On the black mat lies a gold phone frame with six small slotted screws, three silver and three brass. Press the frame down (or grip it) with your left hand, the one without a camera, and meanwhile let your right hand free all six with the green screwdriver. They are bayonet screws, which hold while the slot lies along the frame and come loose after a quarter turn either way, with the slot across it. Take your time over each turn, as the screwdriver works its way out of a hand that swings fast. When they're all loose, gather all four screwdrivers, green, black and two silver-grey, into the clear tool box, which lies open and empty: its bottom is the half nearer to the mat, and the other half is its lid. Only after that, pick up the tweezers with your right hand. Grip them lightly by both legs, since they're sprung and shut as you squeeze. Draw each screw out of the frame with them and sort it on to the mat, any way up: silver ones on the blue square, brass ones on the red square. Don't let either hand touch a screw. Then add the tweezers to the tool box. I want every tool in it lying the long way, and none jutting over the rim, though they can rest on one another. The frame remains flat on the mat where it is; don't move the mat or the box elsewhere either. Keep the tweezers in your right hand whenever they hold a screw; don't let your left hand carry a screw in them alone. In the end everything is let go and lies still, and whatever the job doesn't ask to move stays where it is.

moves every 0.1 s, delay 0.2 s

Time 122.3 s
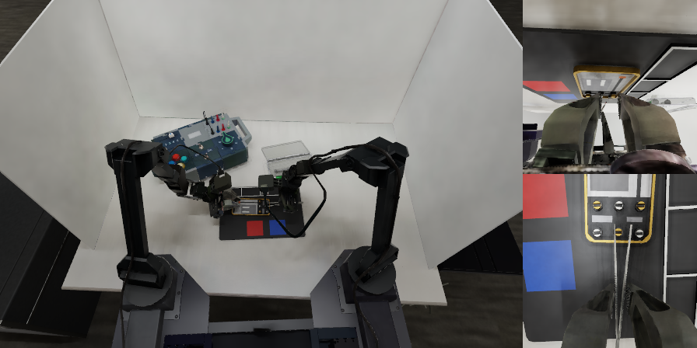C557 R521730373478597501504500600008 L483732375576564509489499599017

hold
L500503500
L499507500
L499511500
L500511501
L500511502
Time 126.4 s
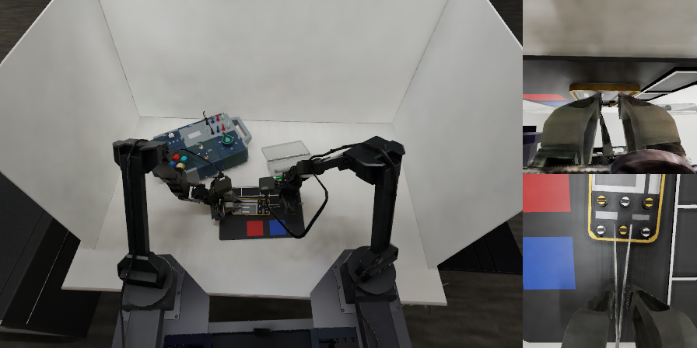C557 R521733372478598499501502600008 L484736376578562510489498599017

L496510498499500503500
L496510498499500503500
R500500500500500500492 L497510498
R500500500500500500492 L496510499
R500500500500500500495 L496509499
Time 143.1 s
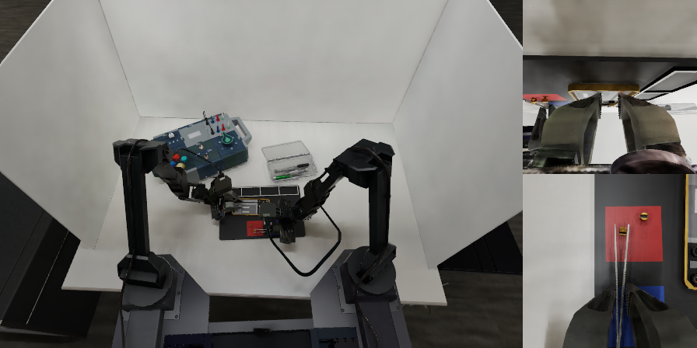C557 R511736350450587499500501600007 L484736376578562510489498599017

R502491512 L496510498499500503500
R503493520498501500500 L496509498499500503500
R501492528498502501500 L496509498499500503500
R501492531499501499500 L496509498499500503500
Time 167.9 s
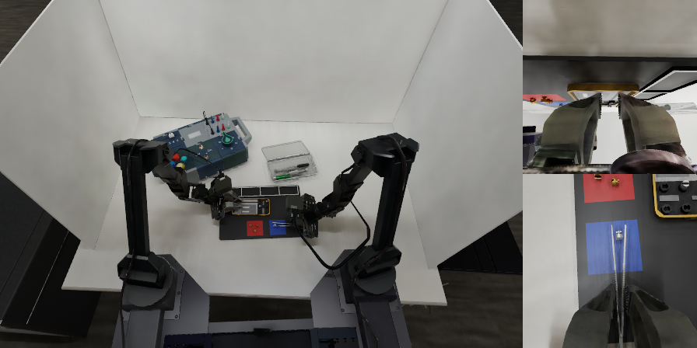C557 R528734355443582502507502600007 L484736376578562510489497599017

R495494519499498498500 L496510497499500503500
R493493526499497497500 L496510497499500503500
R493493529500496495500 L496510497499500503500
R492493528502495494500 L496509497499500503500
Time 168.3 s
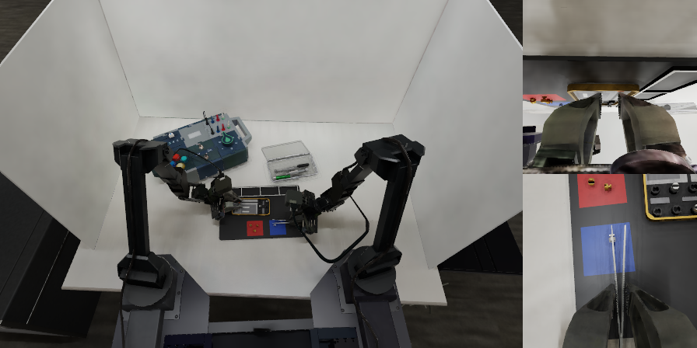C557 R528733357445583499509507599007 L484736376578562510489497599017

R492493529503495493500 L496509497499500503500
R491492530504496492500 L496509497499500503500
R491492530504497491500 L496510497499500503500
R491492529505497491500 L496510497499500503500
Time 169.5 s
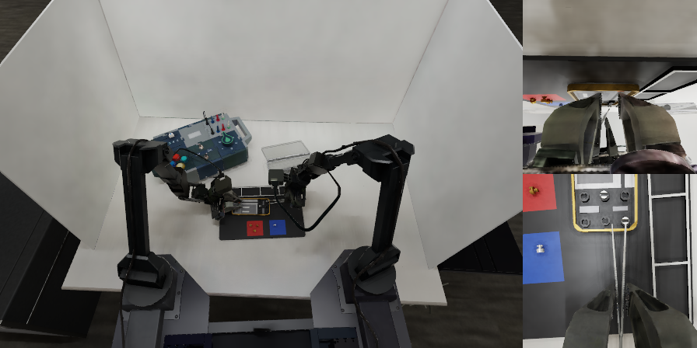C557 R525731376467594499507503600007 L484736376578562510489497599017

R493496507503499501500 L496509497499500503500
R493496506 L496510497499500503500
R494496507 L496510497499500503500
R494496506 L496510497499500503500
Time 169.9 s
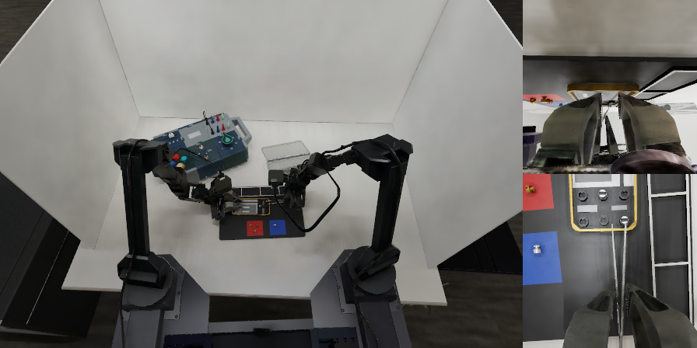C557 R524731377467594500507503600007 L484736376578562510489497599017

R495497505 L496509497499500503500
R495497504 L496509497499500503500
R498498503 L496510497499500503500
R500499502 L496510497499500503500
L496510497499500503500
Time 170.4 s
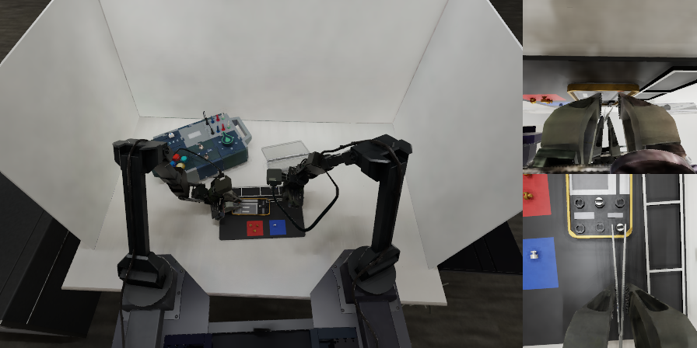C557 R523731378466594501506501600007 L484736376578562510489497599017

L496509497499500503500
L496509497499500503500
R501501501 L496509497499500503500
R501502501 L496510497499500503500
R502503500 L496510497499500503500
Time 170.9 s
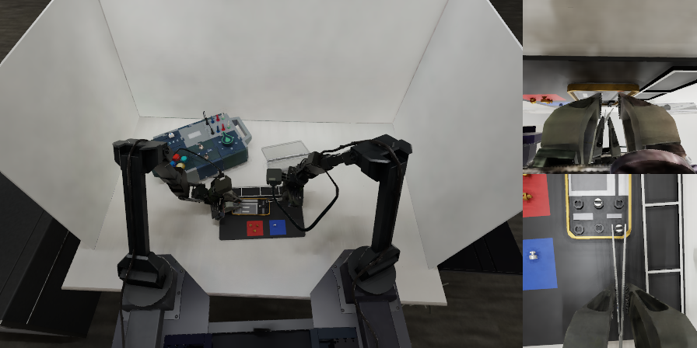C557 R523731378466594501506501600007 L484736376578562510489497599017

R501504500 L496510497499500503500
R501505499 L496509497499500503500
R502506498 L496509497499500503500
R502504499 L496510497499500503500
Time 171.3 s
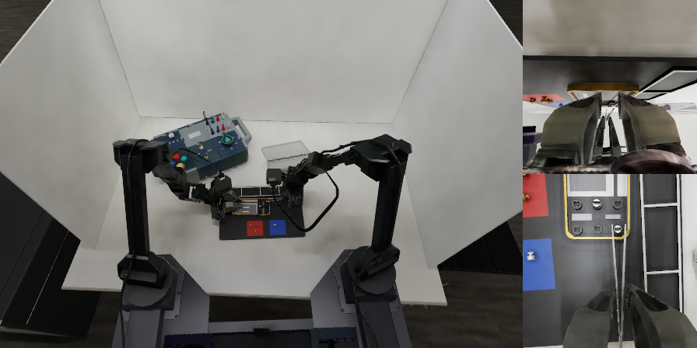C557 R523731378466594502506500600007 L484736376578562510489497599017

R502503499 L496510497499500503500
R502503499 L496510497499500503500
R502502499 L496509497499500503500
R502502499 L496509497499500503500
R502502499 L496510497499500503500
R501502499 L496510497499500503500
L496510496499500503500
L496509497499500503500
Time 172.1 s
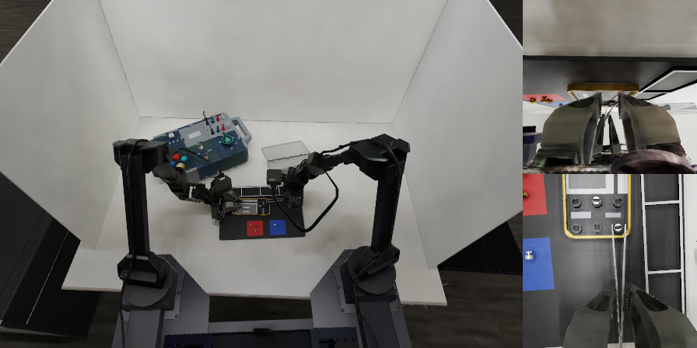C557 R523732378466594502506500600007 L484736376578562510489497599017

L496509497499500503500
R500500499500499501493 L496510496498500503500
R500500499500499501493 L496510496498500503500
L496510497499500503500
L496510497499500503500
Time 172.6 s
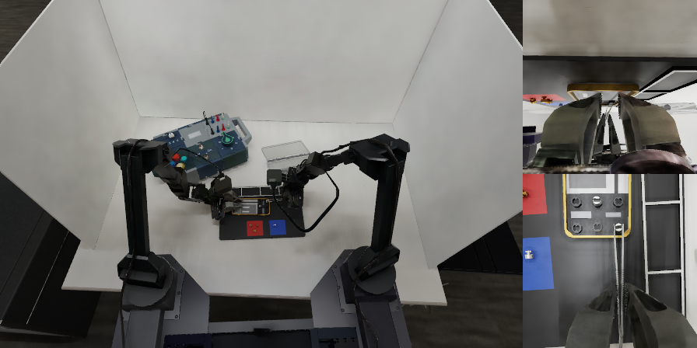C557 R523732378465594502505500600005 L484736376578562510489497599017

L496510497499500503500
R501498498 L496510497499500503500
R500494500 L496510497499500503500
R500489499 L496510497499500503500
R500484499 L496510497499500503500
R501487495500498502496 L496510496499500503500
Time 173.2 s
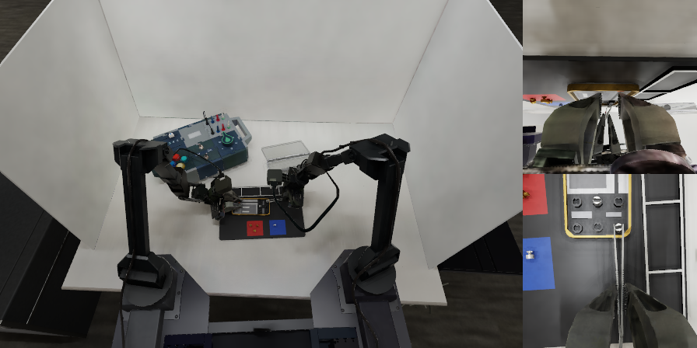C557 R523732378465594501506501600005 L484736376578562510489497599017

R502493490499498504496 L496510497499500503500
R504498483499498507496 L496509496499500503500
R506499478498499509496 L496509496499500503500
R506500476498500510496 L495510497499500503500
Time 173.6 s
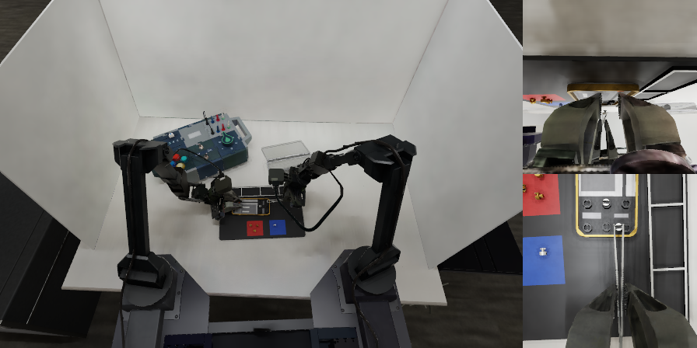C557 R524729376463593499504503600005 L484736376578562510489497599017

R506500475498501510496 L496510496498500503500
R506500475499502509496 L496510496498500503500
R506501474500502509496 L496509497499500503500
R506501474500503508496 L496509497499500503500
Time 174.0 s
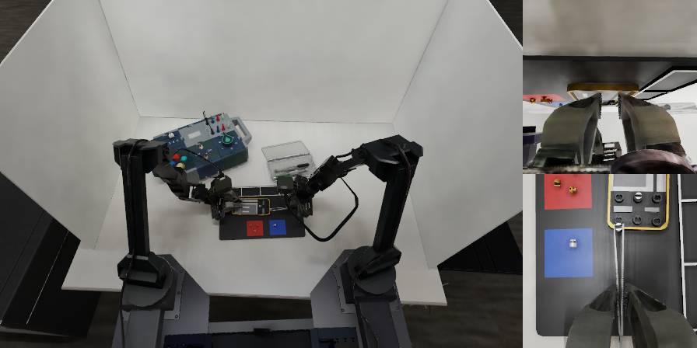C557 R526730367453588496502505600005 L484736376578562510489497599017

R506501474501503507496 L496510496498500503500
R506501474502503506496 L496510496498500503500
R506502473502503505496 L496510497498500503500
R505503477501503504496 L496509497499500503500
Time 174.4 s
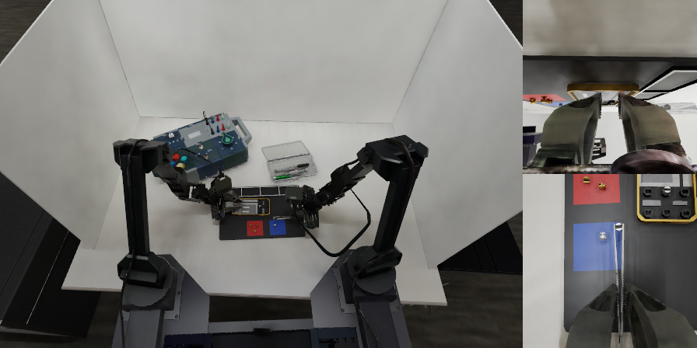C557 R529731359445584498503504600005 L484736376578562510489497599017

R504503480501503503496 L496510497499500503500
R502508486 L496510497499500503500
R501513490 L496510497499500503500
R500512494 L496510497499500503500
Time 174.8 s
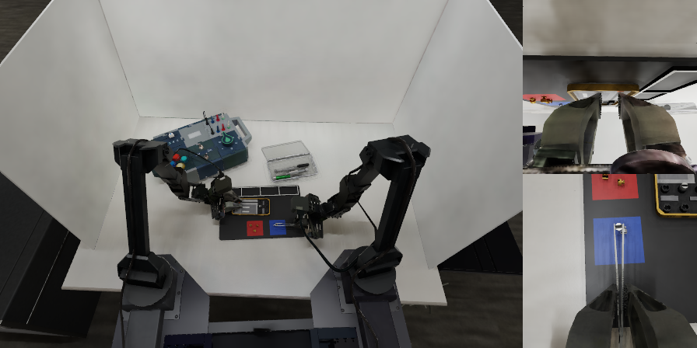C557 R531732353441581503505500600005 L484736376578562510489498599017

R500510494 L496510497499500503500
R499505495 L496510497499500503500
R499503496 L496509497499500503500
R499501496 L496510497499500503500
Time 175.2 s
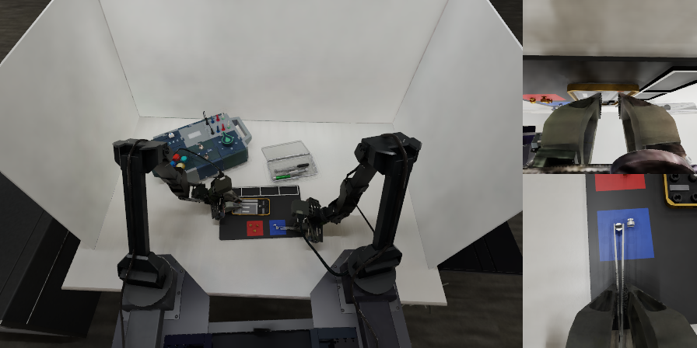C557 R531736351441581503506501600005 L484736376578562510489498599017

R499500496 L496510497499500503500
R499500497 L496510497499500503500
R499500497 L496509497499500503500
R499500497 L496510497499500503500
R500500497 L496510497499500503500
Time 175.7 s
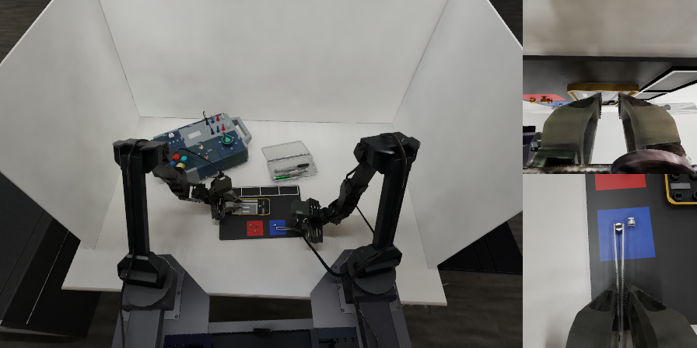C557 R531736351441581503507501600005 L484736376578562510489498599017

R500500497 L496510497499500503500
L496510497499500503500
L496509497499500503500
L496509497499500503500
L496510497499500503500
L496510497499500503500
L496510497499500503500
R500500500500500500514 L496509497499500503500
L496509497499500503500
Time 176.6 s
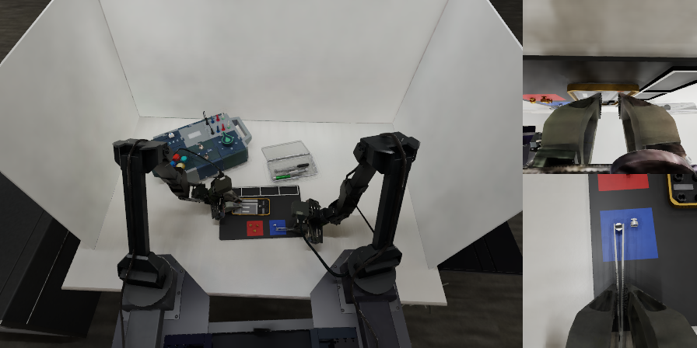C557 R531736351441581502506502600005 L484736376578562510489498599017

L496509497499500503500
R500500501500500500492 L496510497499500503500
R500500500500500500491 L496510497499500503500
R500500501501500500495 L496510497499500503500
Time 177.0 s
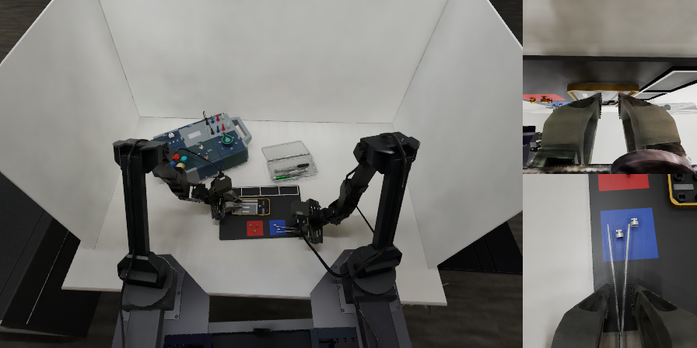C557 R531736351441581502506502600015 L484736376578562510489498599017

L496509497499500503500
L496509497499500503500
L496510497499500503500
L496510497499500503500
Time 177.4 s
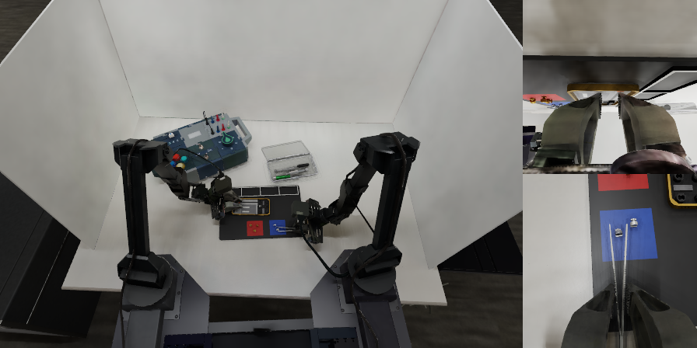C557 R531736351441581503506501600009 L484736376578562510489497599017

L495510496499500503500
L496509497499500503500
L496510497499500503500
L496510496499500503500
L496510496499500503500
L496509497499500503500
L496509497499500503500
R500497500 L496509497499500503500
R500494500 L496510496498500503500
R500489500 L496510496498500503500
R500486502 L496510497499500503500
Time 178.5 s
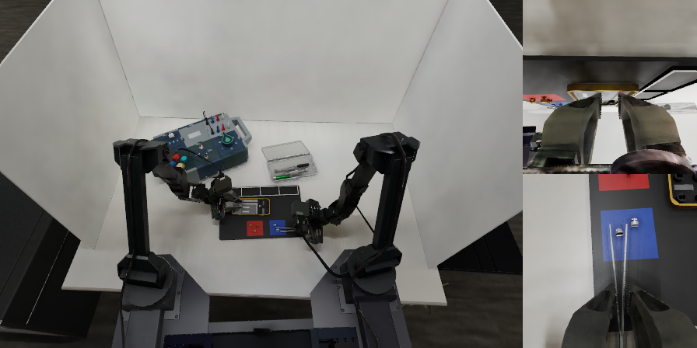C557 R531736350441581502506501600008 L484736376578562510489497599017

R497488507499499499500 L496509497499500503500
R494492511498498498500 L496510497499500503500
R490494518499496497500 L496510496498500503500
R487494523500496497500 L496510497499500503500
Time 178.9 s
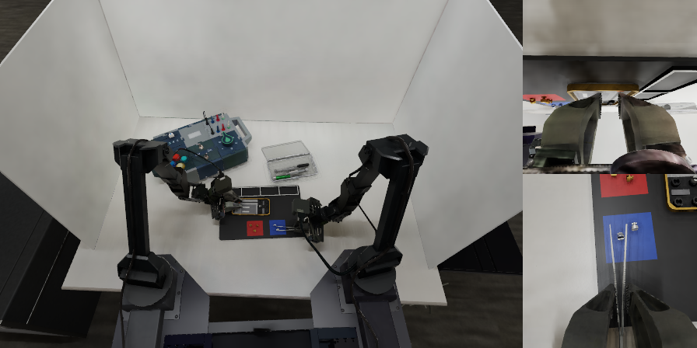C557 R531733350442581500507505600008 L484736376578562510489497599017

R485493525500496496500 L496510496499500503500
R485493527501496495500 L496510497499500503500
R485492528502496493500 L495510497499500503500
R485492528503496493500 L496509497499500503500
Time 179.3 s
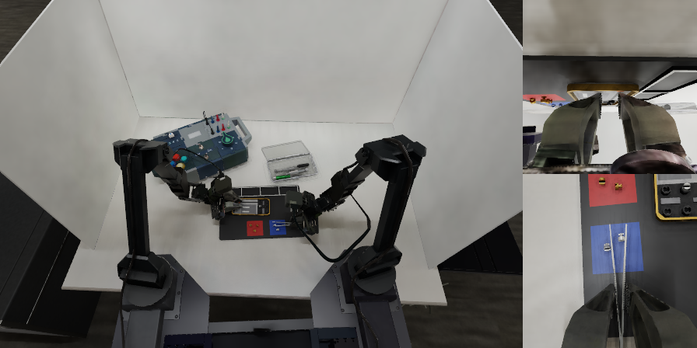C557 R528732355446584495505509599008 L484736376578562510489497599017

R484491528504497493500 L496509497499500503500
R484491528505497492500 L496510497499500503500
R484491529506499492500 L496510497499500503500
R483490529507499492500 L496510496498500503500
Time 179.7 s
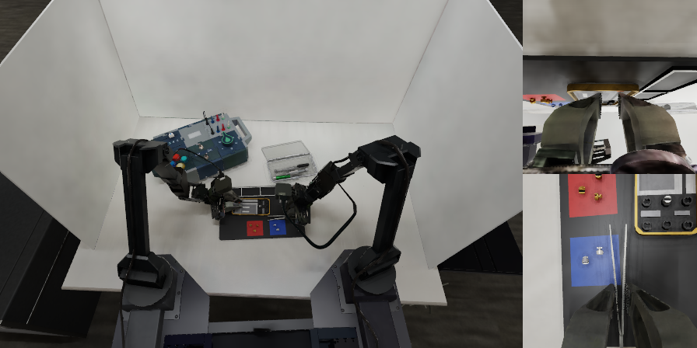C557 R524731362454589493504510599008 L484736376578562510489497599017

R484491529507500493500 L496509497499500503500
R484490528508501494500 L496509497499500503500
R487494522507501496500 L496510497499500503500
R490497516505500498500 L496510497499500503500
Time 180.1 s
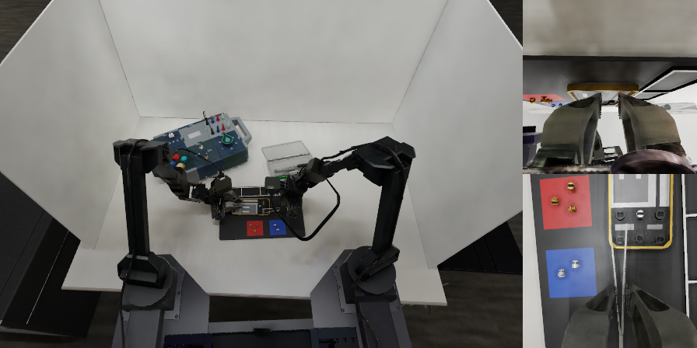C557 R520730368464593497506506600008 L484736376578562510489497599017

R492499512504499500500 L496510497499500503500
R494500511504500501500 L496510496498500503500
R493499510503500501500 L496509497499500503500
R493497510503500501500 L496509497499500503500
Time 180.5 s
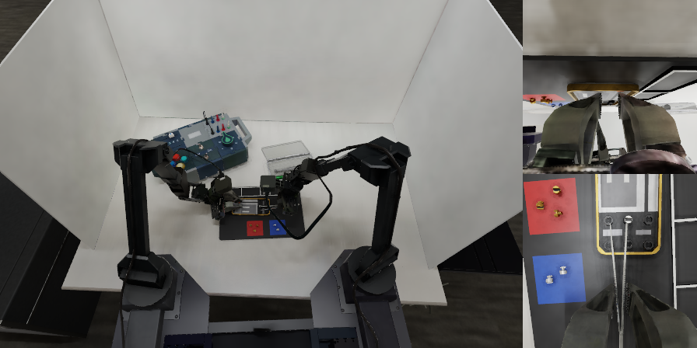C557 R518731371467594499506503600008 L484736376578562510489497599017

R493495509503500502500 L496510497499500503500
R493494509503500502500 L496510497499500503500
R494495509503500501500 L496510497499500503500
R494495509503500501500 L496510497499500503500
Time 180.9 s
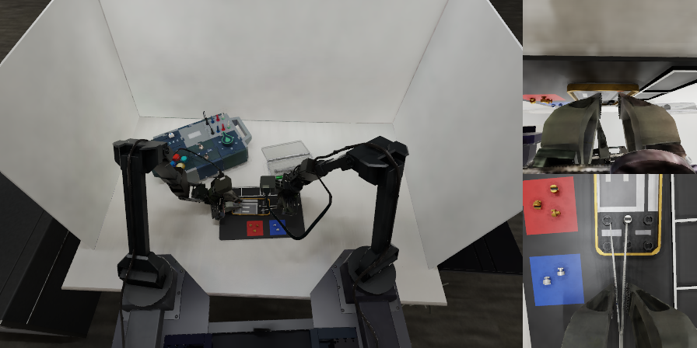C557 R518731371467594499506503600008 L484736376578562510489497599017

R494495508 L496509496499500503500
R495496506 L496510497499500503500
R496497503 L496510497499500503500
R499498501 L496509497499500503500
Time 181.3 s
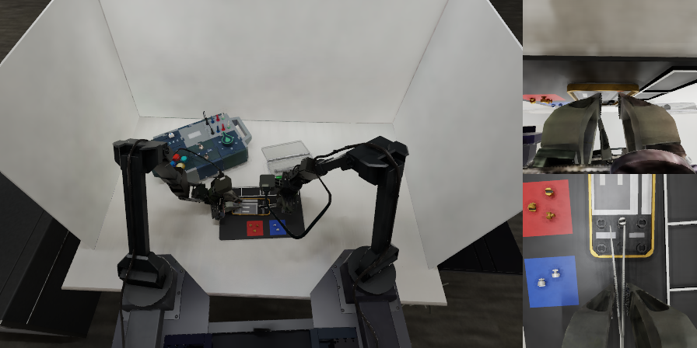C557 R517731373467594501506501600008 L484736376578562510489497599017

L496509497499500503500
R501499501 L496509497499500503500
L496510496498500503500
L496510496498500503500
L495510496498500503500
L496510497499500503500
L496510496499500503500
L496510496499500503500
L496509497499500503500
R500501501500501502500 L495509497499500503500
R499503502501502503500 L496510497499500503500
R500504501501502503500 L496510497499500503500
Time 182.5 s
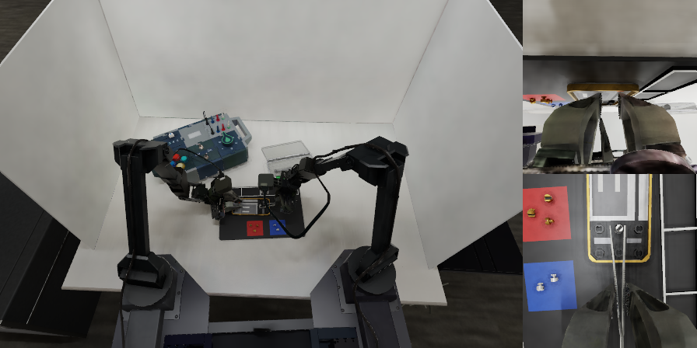C557 R516730373466594502506500600008 L484736376578562510489497599017

R502507498 L496510496499500503500
R503509495 L496509496499500503500
R503510494 L496509497499500503500
R504509494497500499500 L496509497499500503500
